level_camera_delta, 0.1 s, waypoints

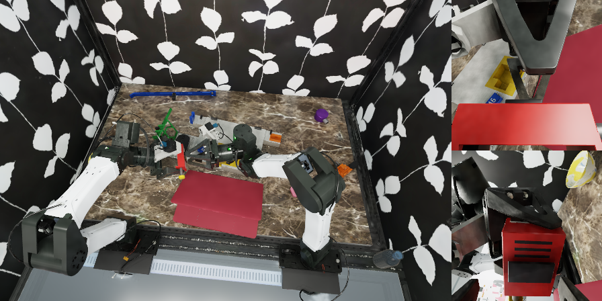R -102 700 419, -99 2 -17, -2 98 20, 72. L -143 721 425, 82 52 23, 15 19 -97, 78. Camera 909, 1 84 54, 100 -2 0

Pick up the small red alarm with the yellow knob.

R481506505497503498501 L500500500500500501459
